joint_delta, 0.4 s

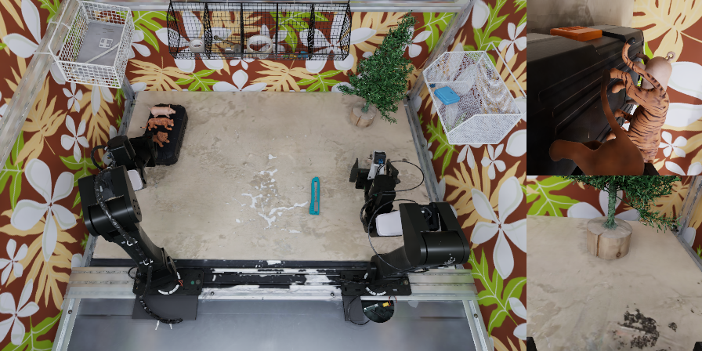R joints 2 85 11 62 12 -3, 355 -325 112, 96 -18 -22, -16 -98 10, 91. L joints 22 101 43 32 23 -85, 450 407 107, 91 -7 -41, 41 4 91, 29. Camera -170 25 980, 48 0 -88, 0 -100 0

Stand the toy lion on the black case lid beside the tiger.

L495534481584507495482
